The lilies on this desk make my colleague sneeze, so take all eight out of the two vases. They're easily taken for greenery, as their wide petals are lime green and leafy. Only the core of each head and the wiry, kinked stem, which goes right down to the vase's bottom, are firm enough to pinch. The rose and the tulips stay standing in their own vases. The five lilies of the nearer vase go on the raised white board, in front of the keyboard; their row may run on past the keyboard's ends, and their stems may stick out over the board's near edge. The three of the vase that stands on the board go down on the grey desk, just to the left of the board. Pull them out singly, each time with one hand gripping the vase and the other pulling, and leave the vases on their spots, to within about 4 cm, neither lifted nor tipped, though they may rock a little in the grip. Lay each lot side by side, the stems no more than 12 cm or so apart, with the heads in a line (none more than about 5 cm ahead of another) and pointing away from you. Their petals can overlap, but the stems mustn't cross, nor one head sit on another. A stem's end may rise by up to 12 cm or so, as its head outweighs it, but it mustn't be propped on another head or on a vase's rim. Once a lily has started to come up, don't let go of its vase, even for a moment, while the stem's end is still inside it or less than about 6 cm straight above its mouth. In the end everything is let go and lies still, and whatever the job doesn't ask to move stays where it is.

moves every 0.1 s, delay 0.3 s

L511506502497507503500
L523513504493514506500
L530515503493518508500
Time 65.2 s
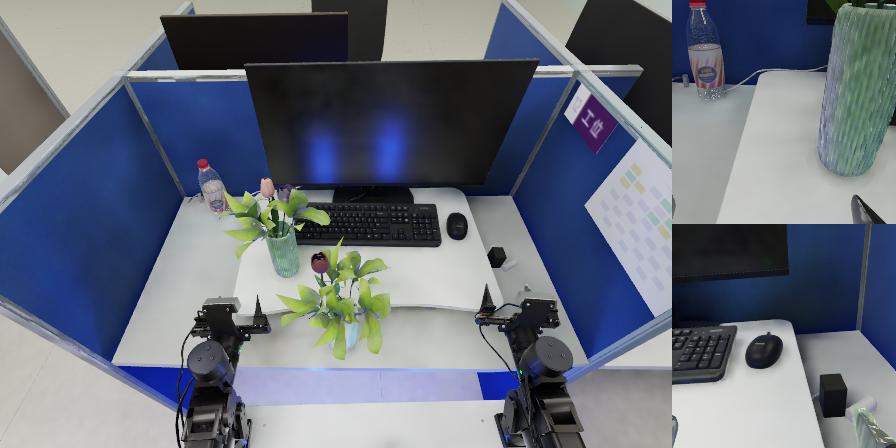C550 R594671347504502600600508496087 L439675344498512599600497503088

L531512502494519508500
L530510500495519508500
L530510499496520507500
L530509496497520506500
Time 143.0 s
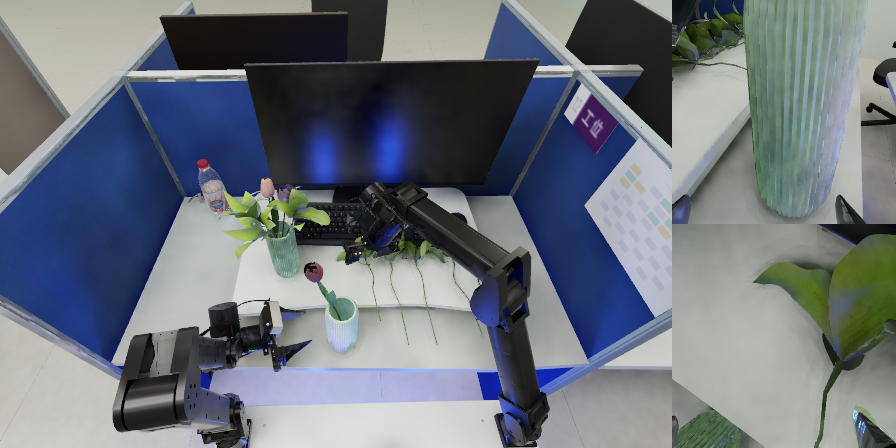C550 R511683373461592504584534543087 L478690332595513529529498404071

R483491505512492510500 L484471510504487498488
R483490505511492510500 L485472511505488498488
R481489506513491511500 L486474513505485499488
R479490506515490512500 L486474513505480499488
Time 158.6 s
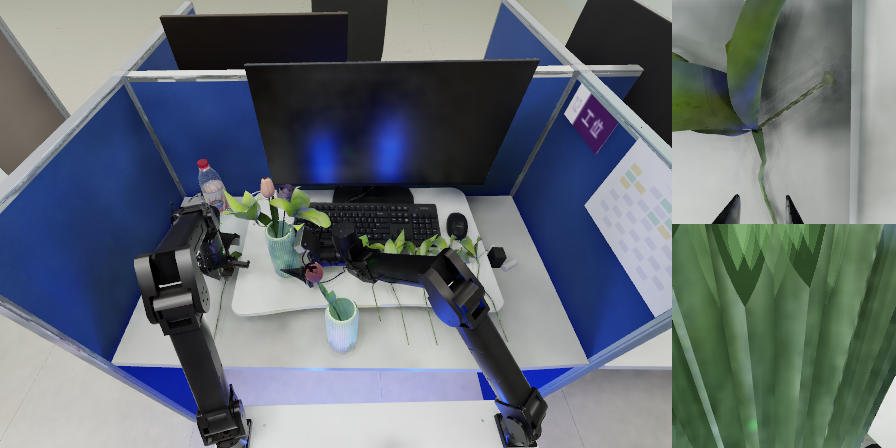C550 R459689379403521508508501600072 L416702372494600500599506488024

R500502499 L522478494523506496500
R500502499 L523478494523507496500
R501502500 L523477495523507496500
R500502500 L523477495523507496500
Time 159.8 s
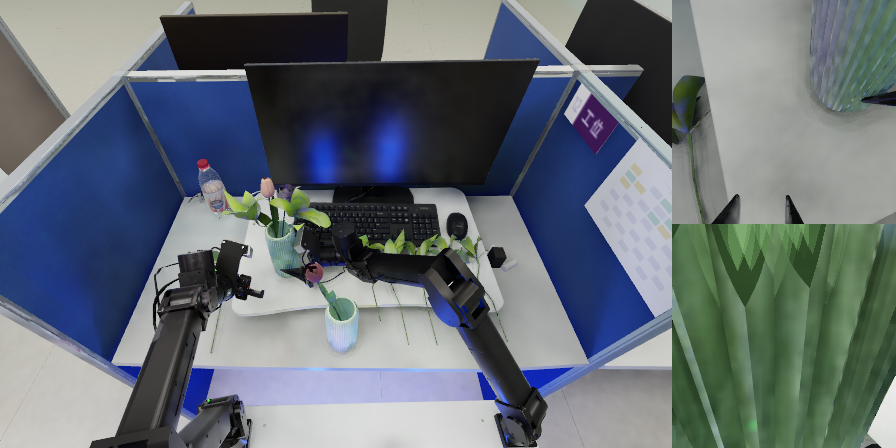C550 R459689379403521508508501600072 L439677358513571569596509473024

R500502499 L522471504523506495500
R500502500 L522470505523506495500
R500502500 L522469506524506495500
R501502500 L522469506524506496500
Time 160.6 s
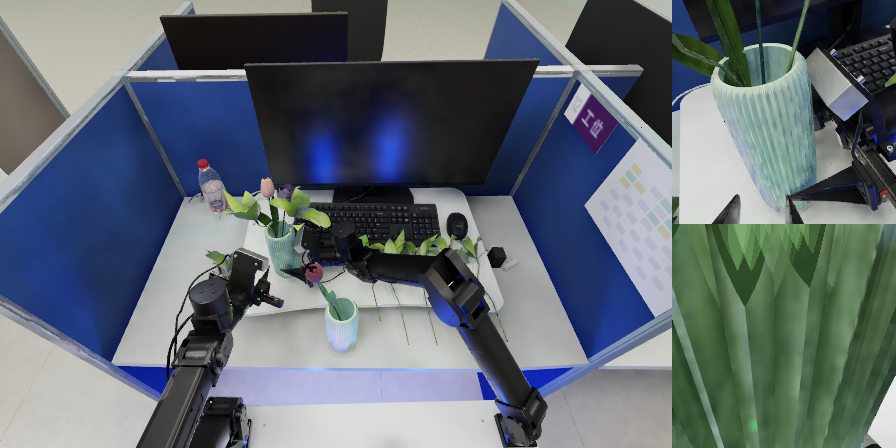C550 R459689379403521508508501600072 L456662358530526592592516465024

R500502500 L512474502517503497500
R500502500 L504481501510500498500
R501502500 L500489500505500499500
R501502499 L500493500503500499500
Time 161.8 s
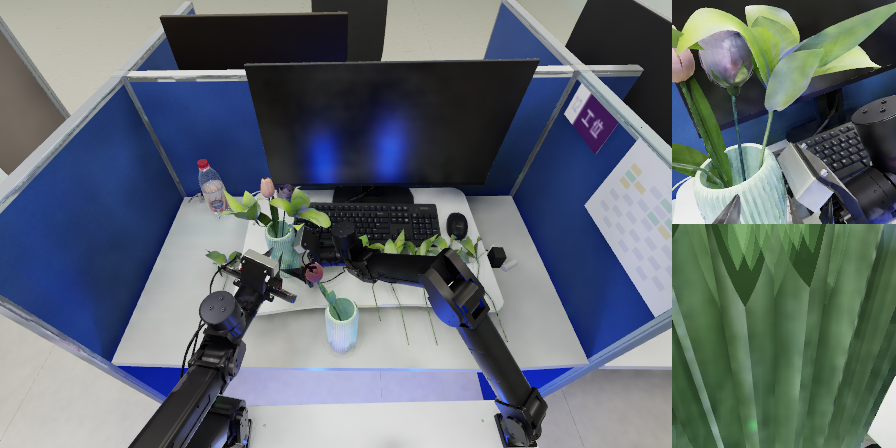C550 R459689379403521508508501600072 L464651359537496593591522465024

R500502499
R500502500 L505497514499503505500
R500502500 L510494528497506511500
R501502500 L510495526497507511500
R501502499 L512498525498505508500
R500502499 L514501529497504506500
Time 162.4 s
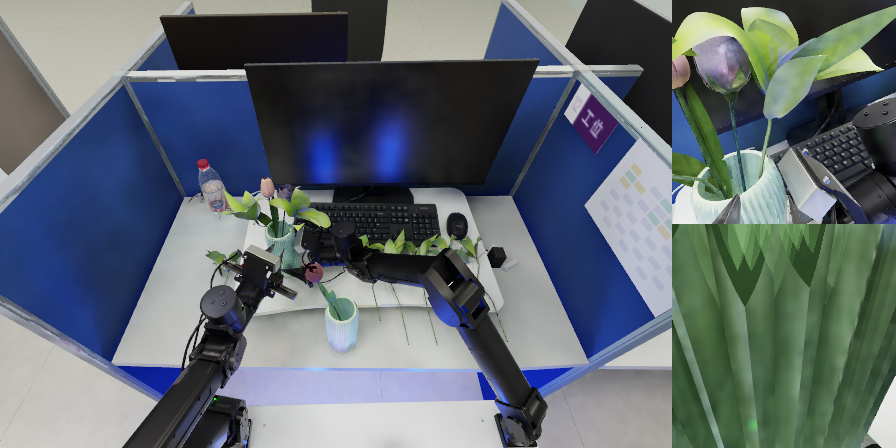C550 R459689379403521508508501600072 L465650363539498592589526463024

R500502500 L511500524499502504500
R500502500 L511500522
R501502500 L513501526
R500502499 L508499518500500500494
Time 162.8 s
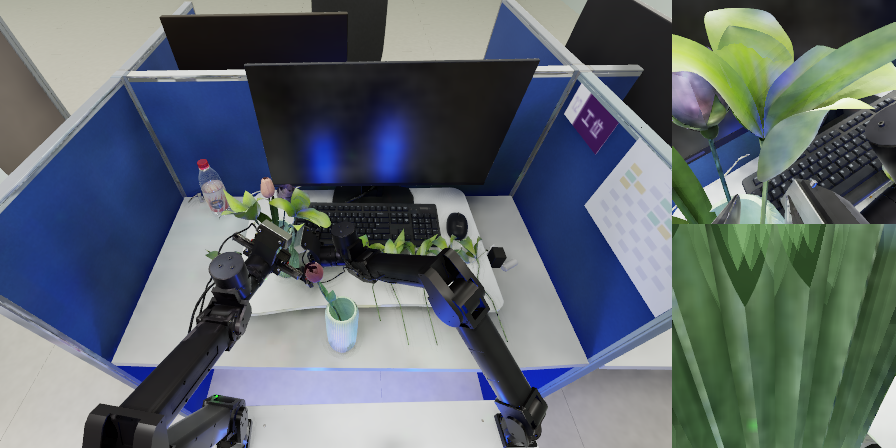C550 R459689379403521508508501600072 L469649374544505590584533457024

R500502500 L502497506501499500494
R500502500 L499497500501499500488
R500502499 L499499500500499500490
R501502500 L499499500500500500492
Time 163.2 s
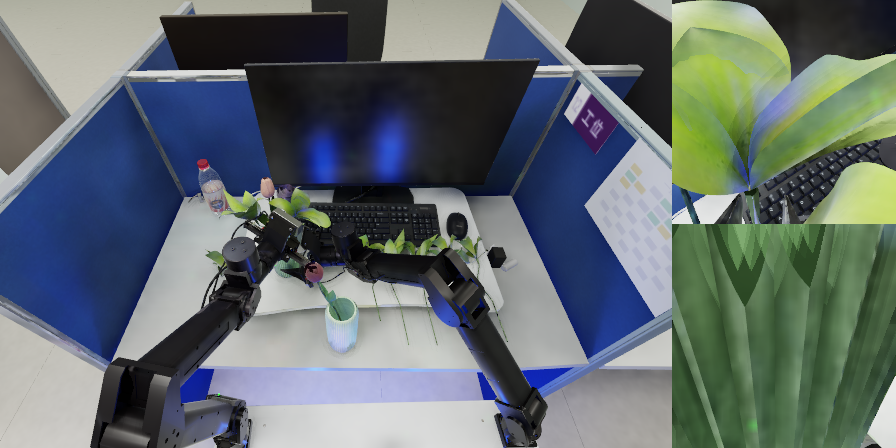C550 R459689379403521508508501600072 L473650382545506589583534456019

R500502500 L499499500500500500495
R500502500 L500500500500500500495
R501502500 L500500499
R501502499
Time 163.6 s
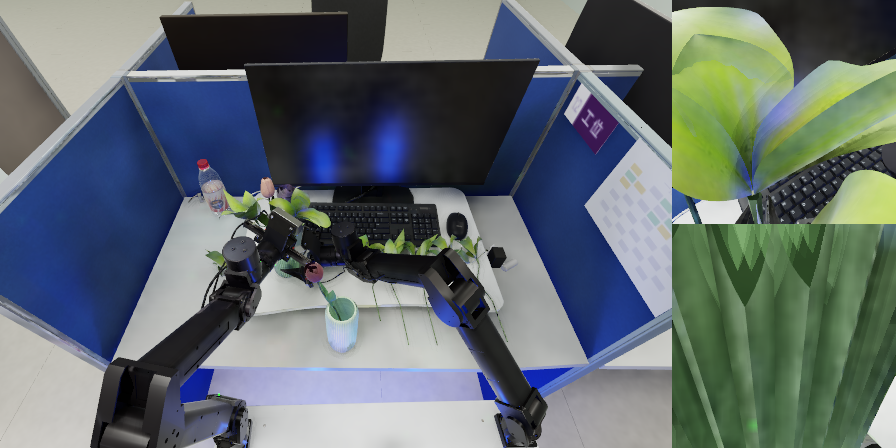C550 R459689379403521508508501600072 L473649382545506589583534456005

R500502499
R500502500 L500500500500500500504
R500502500 L499487497
R500502499 L499475494
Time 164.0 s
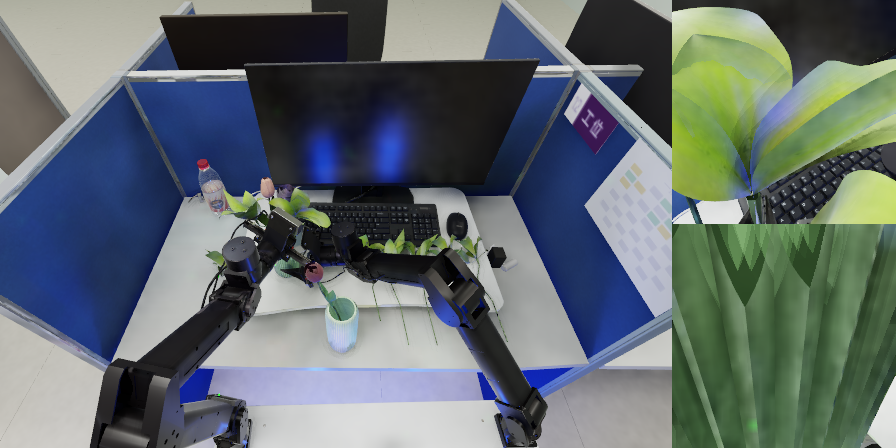C550 R459689379403521508508501600072 L473649382545505589583534456003

R500502499 L500463492
R500502500 L500461492
R500502500 L503458493
R501502500 L505456494
R500502499 L508456494
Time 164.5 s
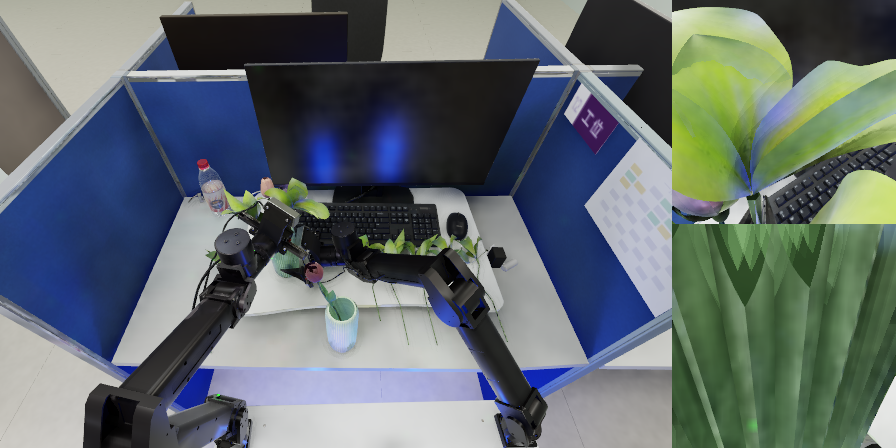C550 R459689379403521508508501600072 L473635379545504589583534457003

R500502499 L510456494
R501502500 L512456495
R500502500 L513457495497499501500
R500502500 L511457496497499501500
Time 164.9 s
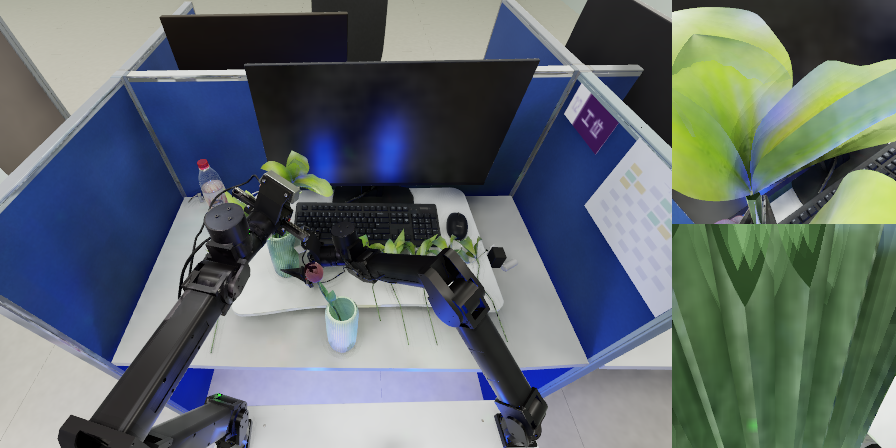C550 R459689379403521508508501600072 L476618377545503589583534456003

R500502499 L510455497497499501500
R501502500 L505475499
R500502500 L502498500497500501500
R500502500 L500508502497500501500
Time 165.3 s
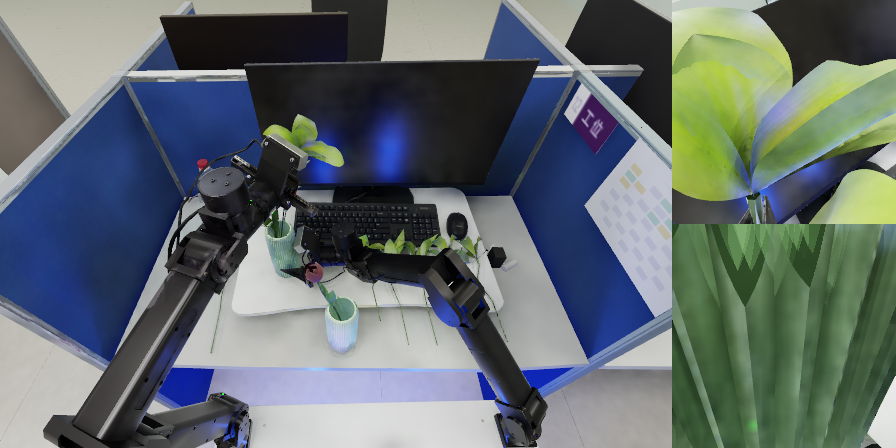C550 R459689379403521508508501600072 L482594375545503589583535457003

R500502499 L500505502
R501502500 L500503502
R500502500 L500503502
R500502499 L500502502
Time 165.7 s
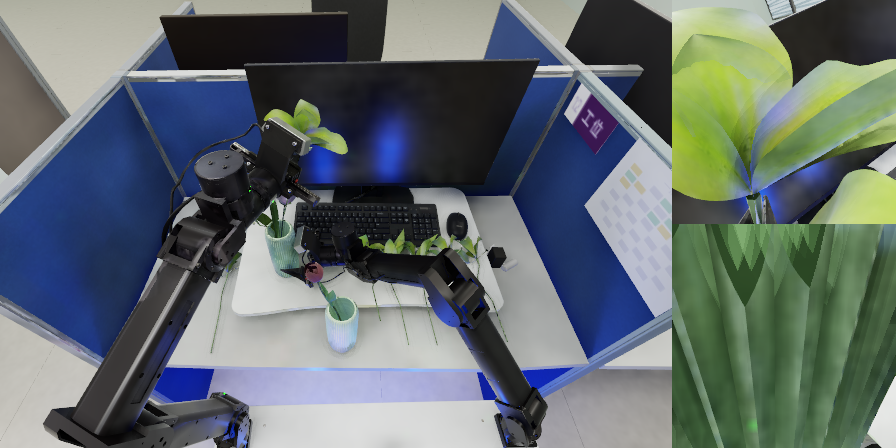C550 R459689379403521508508501600072 L482593374545505589583534456003

R501502500
R500502500
R500502500
R501502500
R501502500 L487508500497498501500
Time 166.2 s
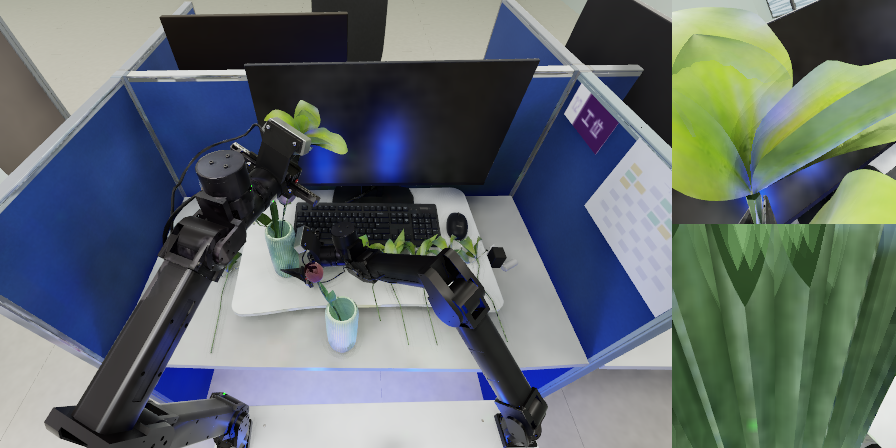C550 R459689379403521508508501600072 L482593375545505589583534456003

R500502500 L474516500494497501500
R500502499 L468521499492497500500
R500502499 L480514498494499500500
R501502500 L480514498494499500500
R500502500 L474517498493499500500
R500502500 L468519498492498500500
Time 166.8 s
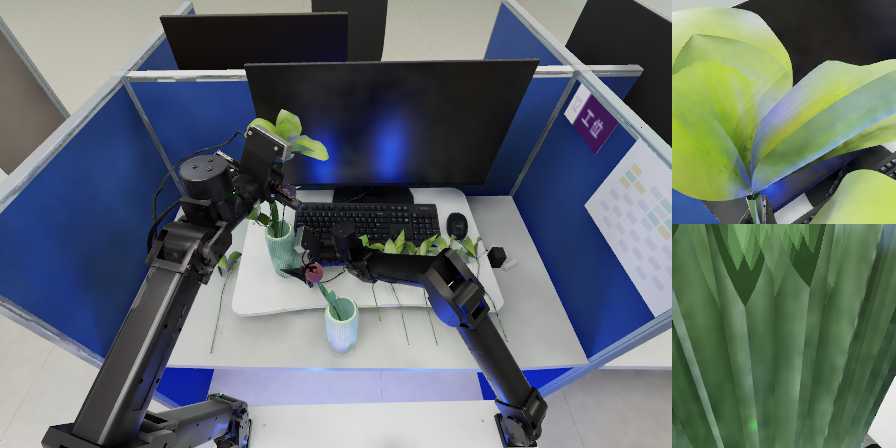C550 R459689379403521508508501600072 L472599375541512590585532458003

R501502500 L481514498494499500500
R500502499 L482515498494499500500
R500502499 L476518498493499500500
R500502500 L469522498491498501500
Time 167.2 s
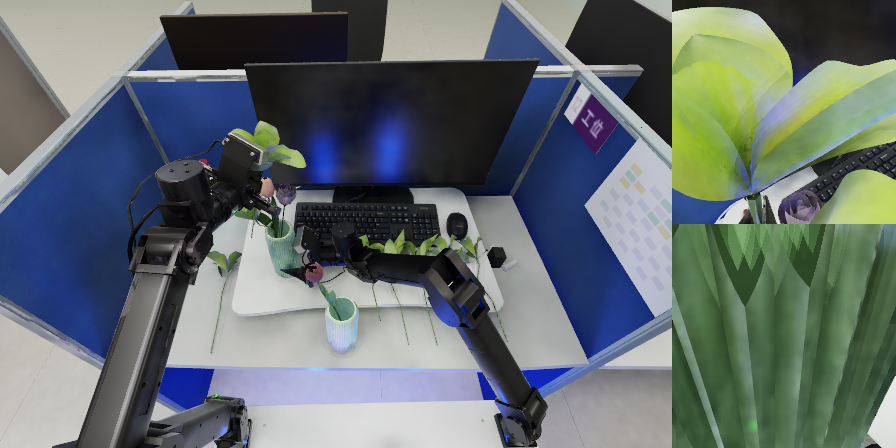C550 R459689379403521508508501600072 L462605375538520590586528458003

R501502500 L481516498494499501500
R500502499 L483518499493499501500
R500502499 L478521500492498501500
R500502500 L473527500489497501500
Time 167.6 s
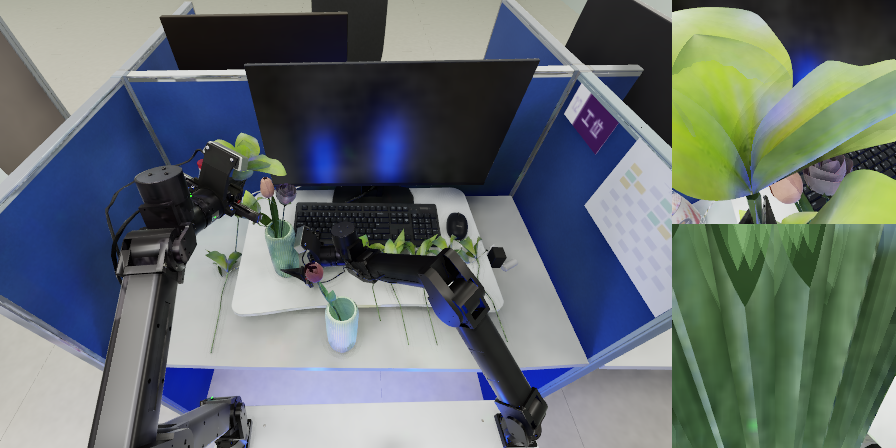C550 R459689379403521508508501600072 L452612375534528590588524459003

R501502500 L483519499492499500500
R501502500 L485520498492499500500
R500502499 L481522499491498501500
R500502500 L476528500489497501500
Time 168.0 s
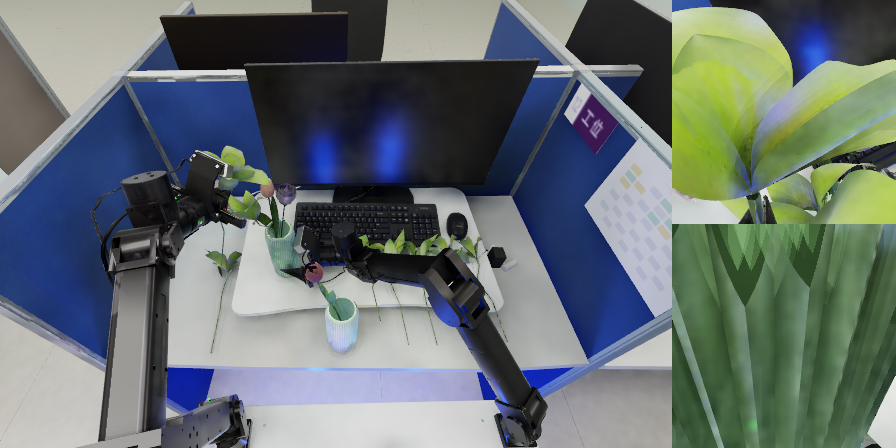C550 R459689379403521508508501600072 L442620375530539587590520460003

R500502499 L485521499492499501500
R500502499 L487520498492499501500
R500502500 L484525499490498501500
R500502500 L479532500487496501500
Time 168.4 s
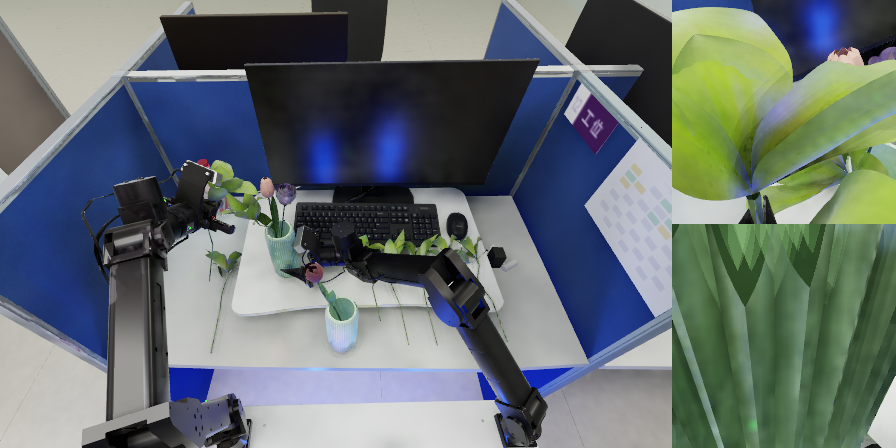C550 R459689379403521508508501600072 L434629375526549583591516462003

R500502499 L486521499491497501500
R500502499 L487520499491497501500
R501502500 L484525499490496501500
R500502500 L480533499487495502500
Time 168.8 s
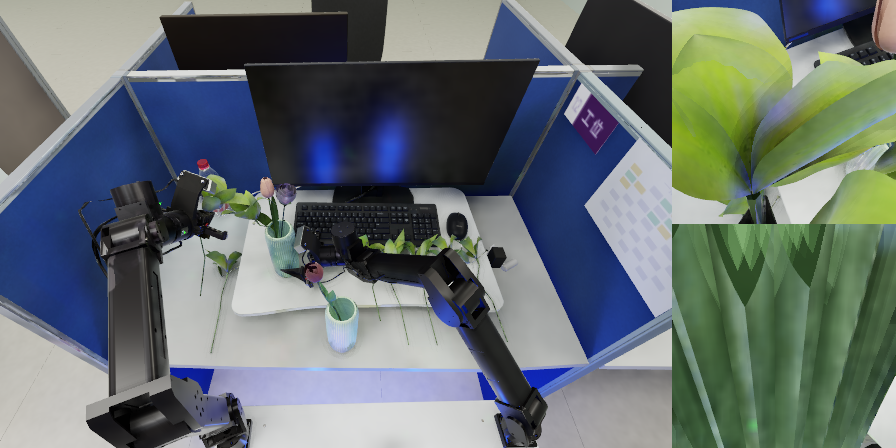C550 R459689379403521508508501600072 L428639375522560577593511464003

R500502500 L481535499486495502500
R501502500 L482535499486495501500
R500502499 L482533499486495501500
R500502500 L482532499487495502500
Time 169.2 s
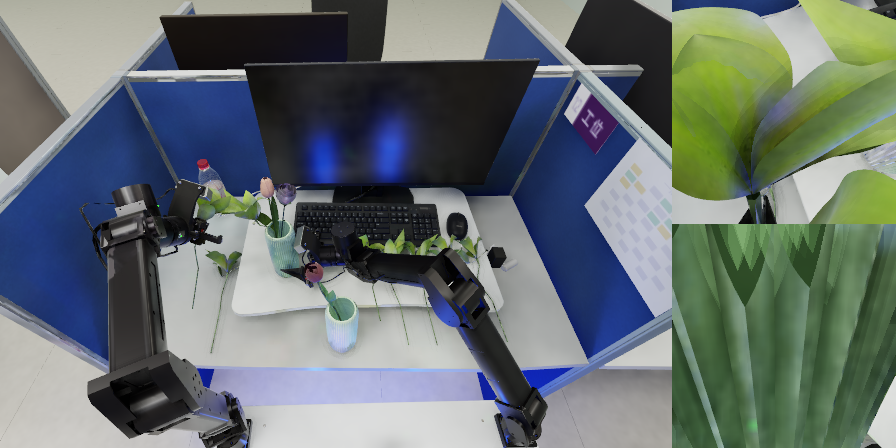C550 R459689379403521508508501600072 L420651375517572567595507469003

R500502500 L482532498486495502500
R500502499 L482531498487495501500
R500502499 L482532498486495501500
R500502500 L482533498486495501500
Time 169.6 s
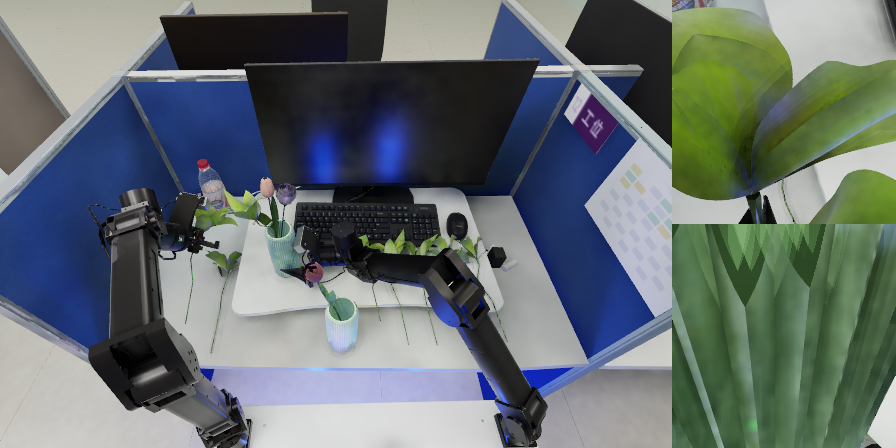C550 R459689379403521508508501600072 L414662375512582556597504474003

R500502500 L483532498486495501500
R500502499 L482532497486495501500
R500502499 L482532497486495501500
R500502500 L483532497486494501500
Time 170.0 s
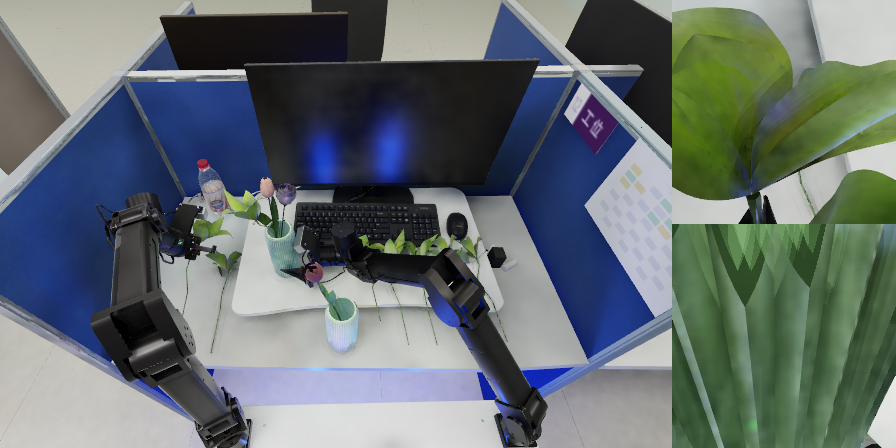C550 R459689379403521508508501600072 L407675375508591541598501480003

R500502500 L483532497486494501500
R501502500 L482532497485494501500
R501502499 L483531496485494501500
R500502499 L486530495487495501500
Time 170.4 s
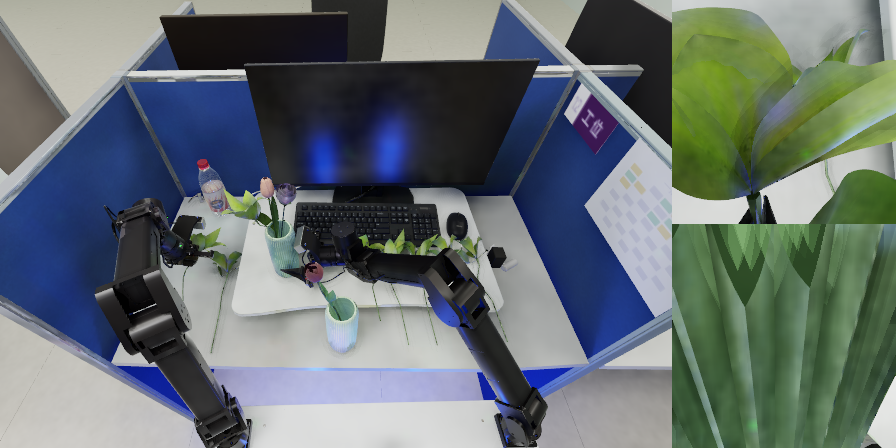C550 R459689379403521508508501600072 L400688375504597525599500486003

R500502500 L490527495490496501500
R500502500 L492523496492497500500
R501502500 L494517497494497500500
R500502499 L497514497496498500500
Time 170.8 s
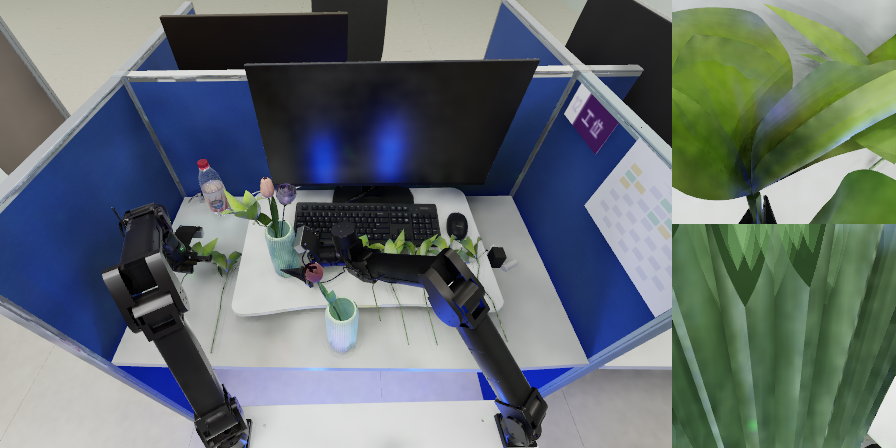C550 R459689379403521508508501600072 L394701375502600510600499492003

R500502499 L499512497
R500502499 L500511498
R500502500 L501510497
R501502500 L501508497
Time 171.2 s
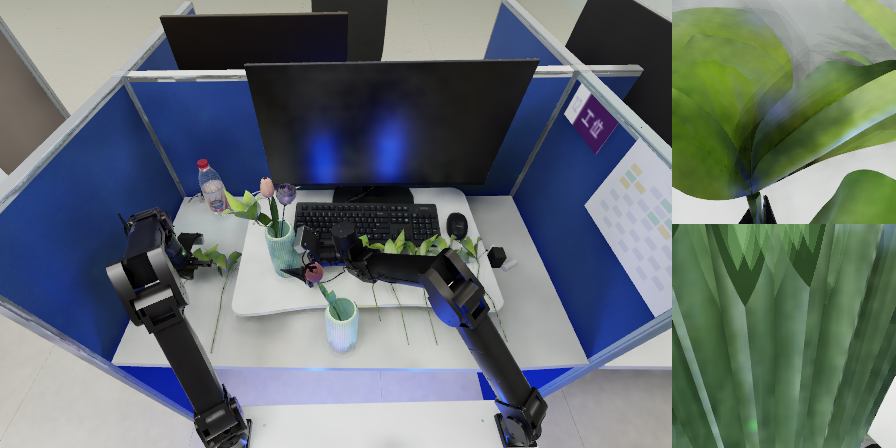C550 R459689379403521508508501600072 L391707374501600504600499495003

R500502499 L501508497
R500502500 L501508497
R501502500 L501508496
R501502500 L501505496499500500522
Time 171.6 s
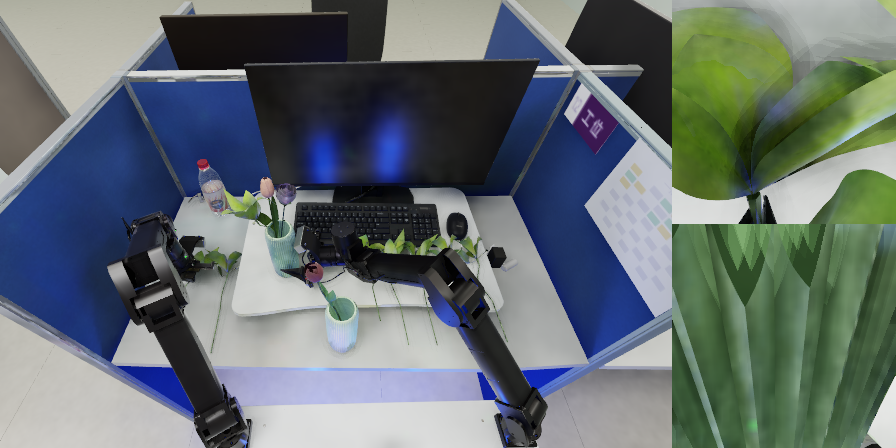C550 R459689379403521508508501600072 L391711375501600504600499495003

R500502500 L501502497499500500522
R500502500 L501500497498499500514
R501502499 L501499497
R501502499 L501500496
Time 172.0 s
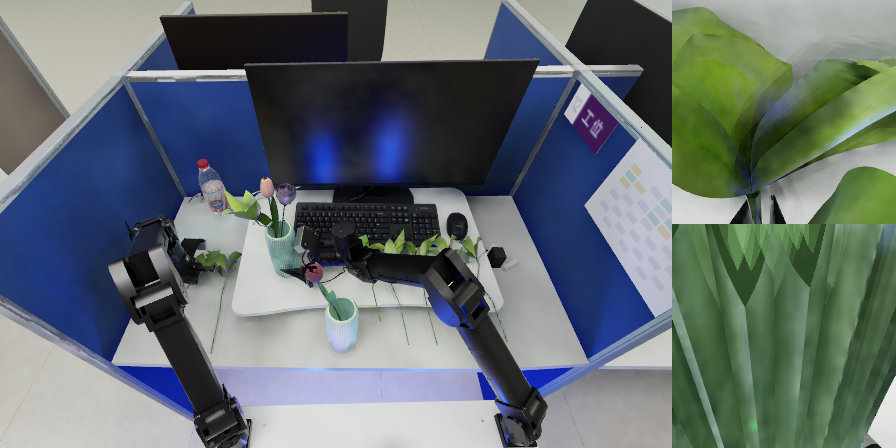C550 R459689379403521508508501600072 L391713374501600504600499495016

R500502500 L502500496
R500502500 L502500497
R500502500 L501500498
R501502500
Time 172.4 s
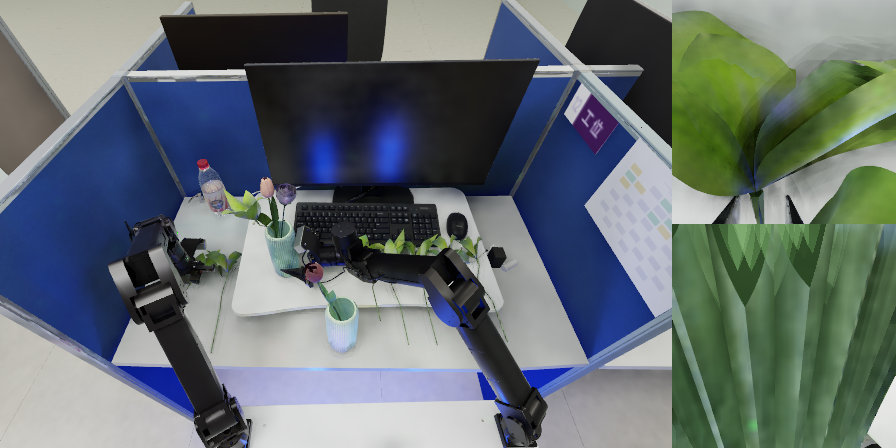C550 R459689379403521508508501600072 L391713374501600503600500495024

R501502500
R500502499
R500502500
R500502500
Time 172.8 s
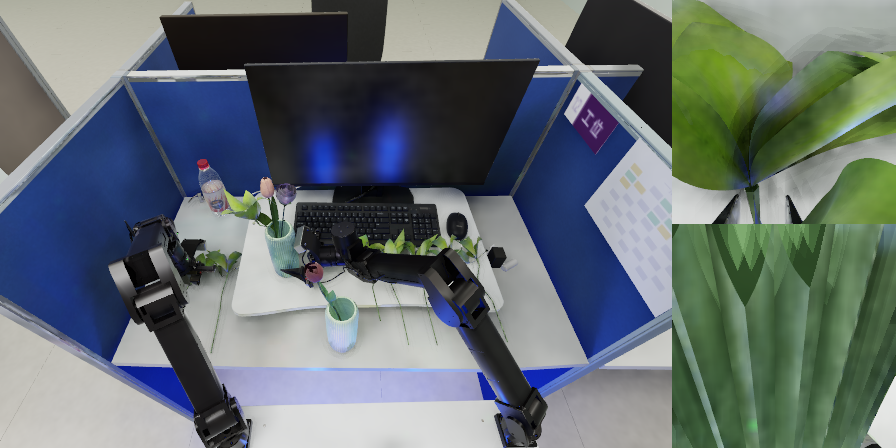C550 R459689379403521508508501600072 L392713374501600502600499496024

R500502499
R501502500
R500502500 L501479498506502498500
R500502500 L501458495511503496500
R501502500 L501452496517503493500
R500502499 L503462497520503492500
R500502499 L506476499520504491500
R500502500 L506480502521505492500
R500502500 L508480503522505493500
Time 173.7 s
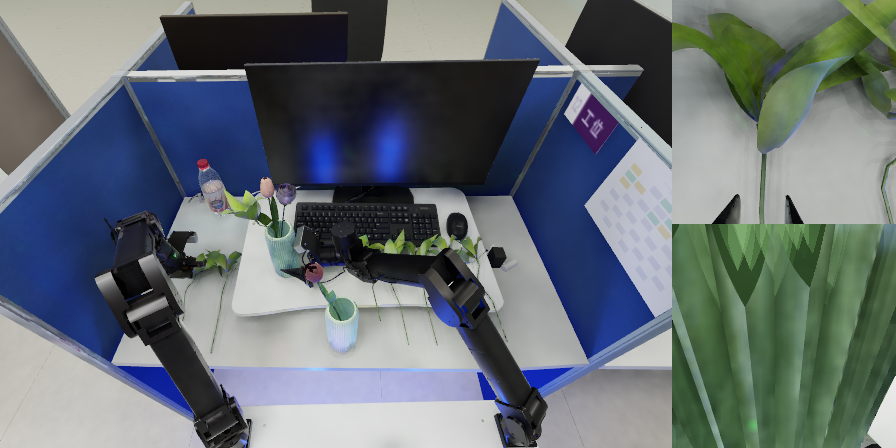C550 R459689379403521508508501600072 L392700372506598517600495494024

R500502499 L510480502523504493500
R500502499 L514477502523504493500
R500502500 L516476502524504493500
R500502500 L520474501524504494500
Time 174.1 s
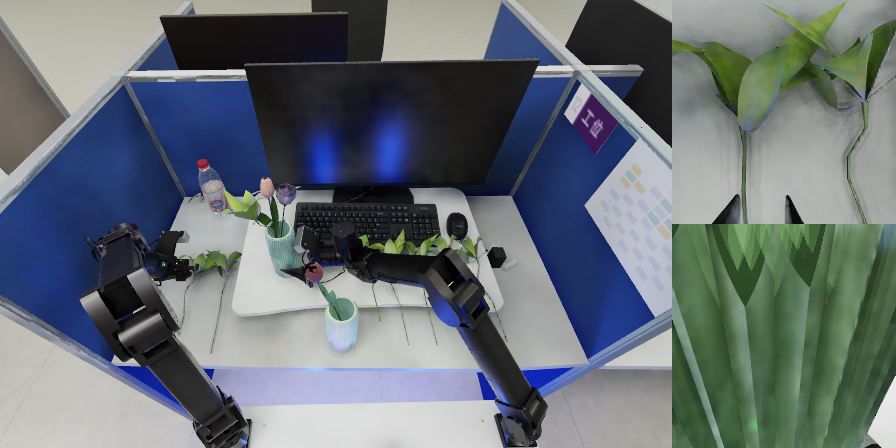C550 R459689379403521508508501600072 L394694370517591539598486489024

R500502499 L522473499524504494500
R500502499 L525471498524504493500
R501502500 L526471497523504493500
R501502500 L528470496523505493500
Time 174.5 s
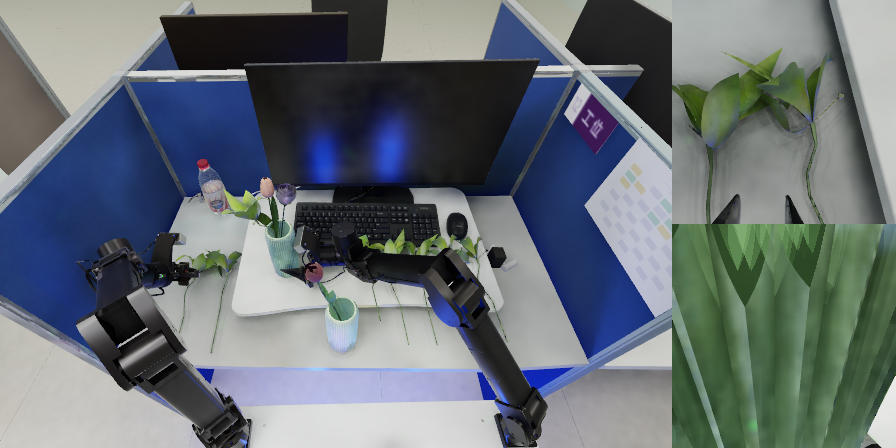C550 R459689379403521508508501600072 L402685369526573563596482481024

R500502500 L529469496523505493500
R500502499 L530468495523505493500
R500502499 L531466494523505493500
R500502500 L533464492523506493500
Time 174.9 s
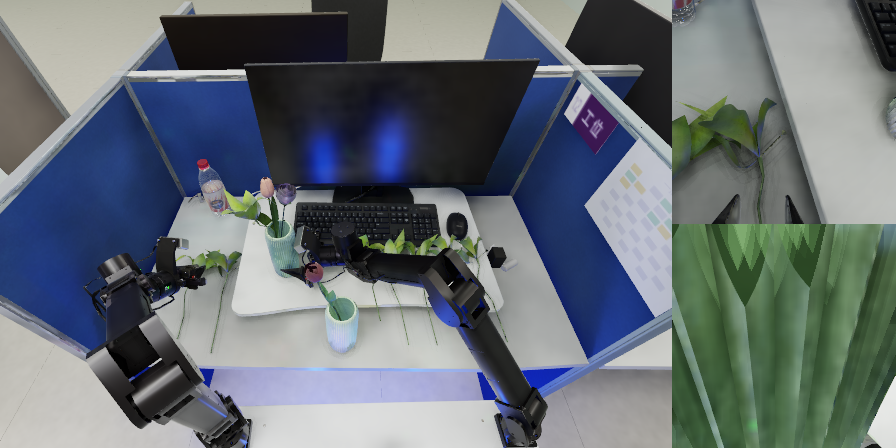C550 R459689379403521508508501600072 L413677366534552578594479472024

R500502500 L534464491523507493500
R501502500 L536463490523508493500
R501502500 L537461490522508493500
R500502499 L536459489522508494500
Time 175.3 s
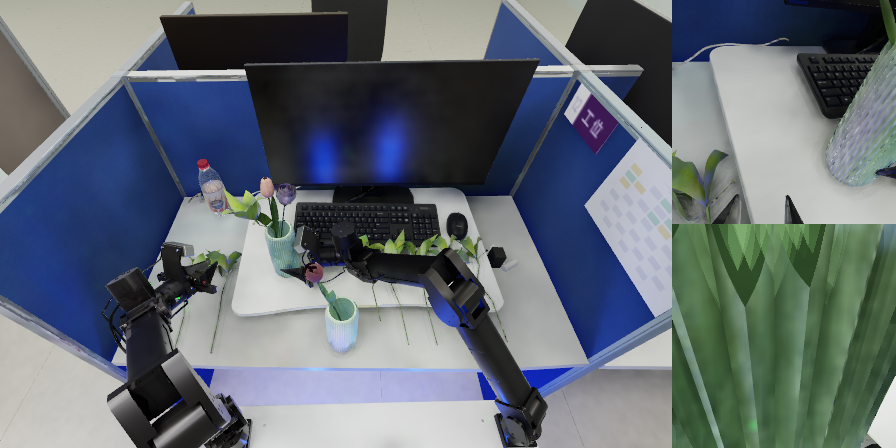C550 R459689379403521508508501600072 L423667363541530586591479464024

R500502500 L536460488522507494500
R501502500 L522473492514504496500
R501502500 L507485496507501499500
R500502500 L499495499
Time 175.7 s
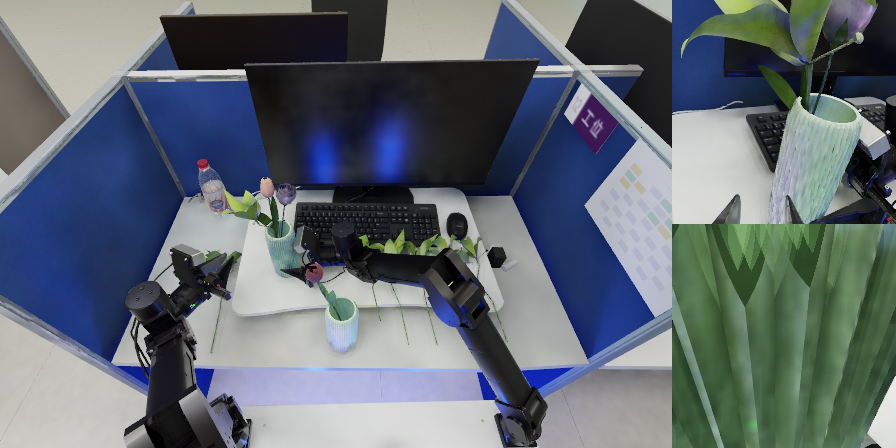C550 R459689379403521508508501600072 L437655359550503586585482451024

R500502500 L499498500
R501502500 L499498500
R501502500 L499498500
R500502500 L500498500
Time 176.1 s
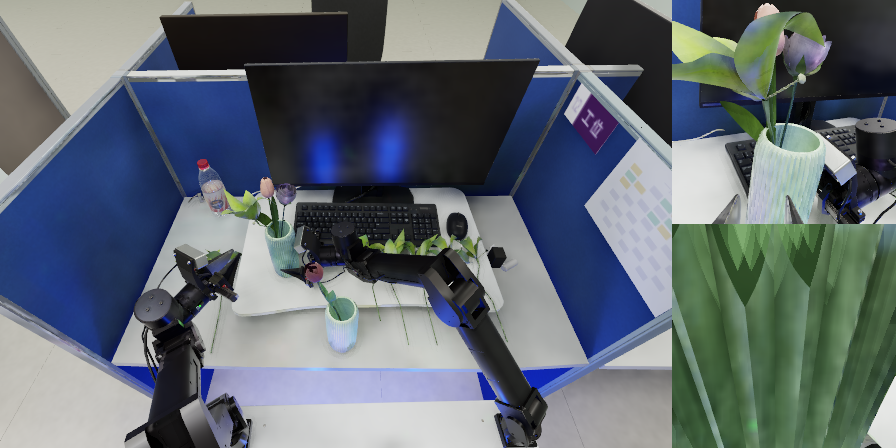C550 R459689379403521508508501600072 L441651358553495585583484447024

R500502499
R501502500
R500502500
R500502500
